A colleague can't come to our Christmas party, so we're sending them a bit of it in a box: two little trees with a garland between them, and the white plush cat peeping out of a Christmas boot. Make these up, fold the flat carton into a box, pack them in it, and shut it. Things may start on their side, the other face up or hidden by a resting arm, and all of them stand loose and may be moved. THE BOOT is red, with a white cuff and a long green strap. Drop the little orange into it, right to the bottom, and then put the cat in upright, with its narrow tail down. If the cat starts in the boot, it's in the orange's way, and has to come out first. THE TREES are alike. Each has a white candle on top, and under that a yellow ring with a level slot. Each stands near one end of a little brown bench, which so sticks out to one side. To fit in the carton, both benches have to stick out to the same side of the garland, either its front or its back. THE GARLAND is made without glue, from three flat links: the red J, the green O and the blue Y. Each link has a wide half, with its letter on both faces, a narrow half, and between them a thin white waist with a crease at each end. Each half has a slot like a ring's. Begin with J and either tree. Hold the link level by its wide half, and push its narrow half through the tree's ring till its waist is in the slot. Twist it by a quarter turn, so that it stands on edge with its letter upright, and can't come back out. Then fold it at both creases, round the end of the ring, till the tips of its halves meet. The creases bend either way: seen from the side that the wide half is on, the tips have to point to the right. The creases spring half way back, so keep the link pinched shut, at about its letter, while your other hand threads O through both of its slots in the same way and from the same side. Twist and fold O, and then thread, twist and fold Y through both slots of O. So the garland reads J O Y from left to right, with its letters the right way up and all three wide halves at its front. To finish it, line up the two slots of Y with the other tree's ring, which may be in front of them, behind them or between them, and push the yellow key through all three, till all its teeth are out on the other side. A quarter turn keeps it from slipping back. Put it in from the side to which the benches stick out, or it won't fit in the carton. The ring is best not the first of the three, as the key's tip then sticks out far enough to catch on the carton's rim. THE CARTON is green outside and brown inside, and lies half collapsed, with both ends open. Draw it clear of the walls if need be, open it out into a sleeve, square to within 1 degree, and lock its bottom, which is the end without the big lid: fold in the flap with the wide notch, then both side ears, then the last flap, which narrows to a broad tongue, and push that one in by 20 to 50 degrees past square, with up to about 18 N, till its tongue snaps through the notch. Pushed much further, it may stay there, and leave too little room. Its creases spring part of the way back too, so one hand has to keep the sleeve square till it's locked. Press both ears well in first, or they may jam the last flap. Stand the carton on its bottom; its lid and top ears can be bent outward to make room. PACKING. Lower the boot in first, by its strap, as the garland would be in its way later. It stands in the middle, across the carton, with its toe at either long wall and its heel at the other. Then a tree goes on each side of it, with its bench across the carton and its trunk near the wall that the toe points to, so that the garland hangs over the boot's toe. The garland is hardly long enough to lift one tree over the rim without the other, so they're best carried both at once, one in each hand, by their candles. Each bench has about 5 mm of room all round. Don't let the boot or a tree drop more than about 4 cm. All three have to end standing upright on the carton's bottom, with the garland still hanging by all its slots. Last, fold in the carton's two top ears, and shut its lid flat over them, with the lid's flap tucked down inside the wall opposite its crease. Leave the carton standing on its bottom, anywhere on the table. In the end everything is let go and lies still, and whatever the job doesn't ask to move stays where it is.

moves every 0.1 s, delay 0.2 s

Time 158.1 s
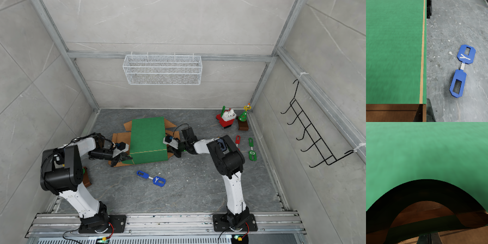C550 R485713367413549505506501600000 L439703347584552512514499401002

R538492503 L500508501
R530494508499503497500 L500508501
R527493518498505497500 L500508501
R522489531499508497500 L500508501
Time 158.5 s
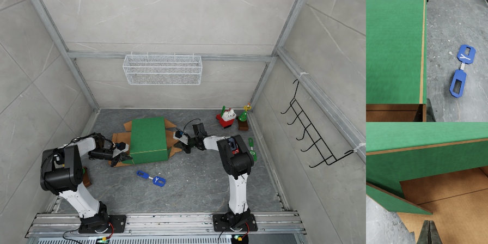C550 R497710372414549509510500599000 L439703347584552512514499401002

R520486544500510497500 L500508501
R517494541499511496500 L500508501
R516505540495512495500 L500508501
R517511540493513494500 L500508501
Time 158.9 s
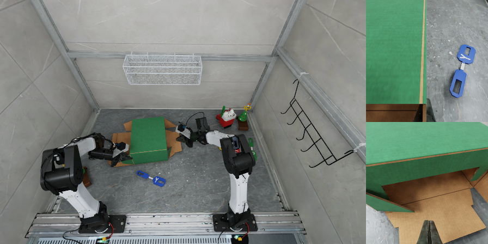C550 R499701383414548515515495599000 L439703347584552512514499401002

R519510540493513494500 L500508501
R519508544494514494500 L500508501
R518507545494515494500 L500508501
R517510539494514494500 L500508501
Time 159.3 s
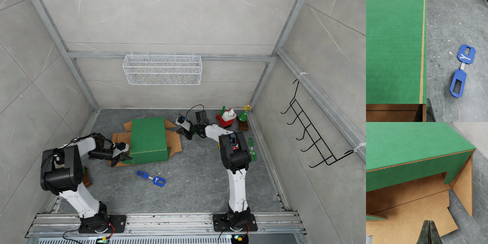C550 R499700394416550521523497597000 L439703347584552512514499401002

R514514540493515493500 L500508501
R513518542493515493500 L500508501
R512518538494514493500 L500508501
R511520538493514493500 L500508501
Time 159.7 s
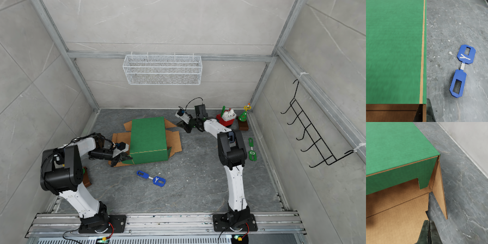C550 R498698407419552529532497595000 L439703347584552512514499401002

R511520537493514493500 L500508501
R510518535494513494500 L500508501
R507523528493512494500 L500508501
R505526521493510494500 L500508501
